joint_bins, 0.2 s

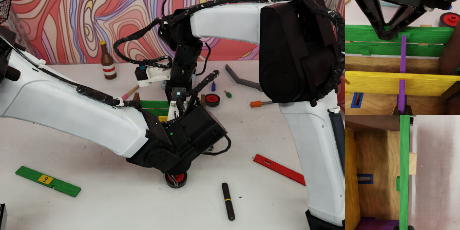R joints 33 127 112 -66 -12 -52, 376 -22 81, 2 25 -97, 100 -8 0, 6. L joints -69 109 61 -5 -52 -46, 275 -38 74, 86 -5 -50, -6 -100 -1, 5. Camera -127 -34 495, 74 2 -68, 0 -100 -3

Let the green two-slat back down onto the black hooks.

128 128 128 128 128 128 0 128 128 128 128 128 128 0
